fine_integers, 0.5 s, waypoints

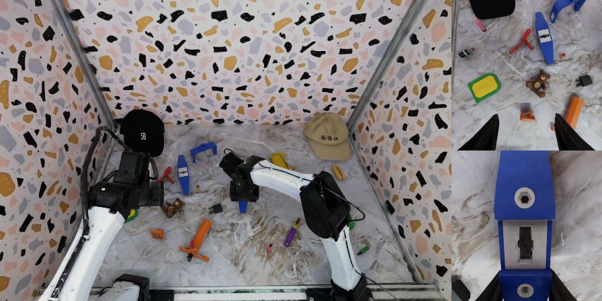R 339 -25 32, 18 -4 -98, -7 -100 2, 44. L 252 277 213, 54 0 -84, 2 -100 1, 61. Camera -139 70 867, 65 -3 -76, -2 -100 3
33853,-2486,3221,30957,-1069,2830,4388,25182,27708,21308,30102,364,8750,6093

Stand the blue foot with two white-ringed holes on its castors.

35292,-795,3831,31151,-75,4075,2988,25207,27728,21316,30079,282,8928,6020
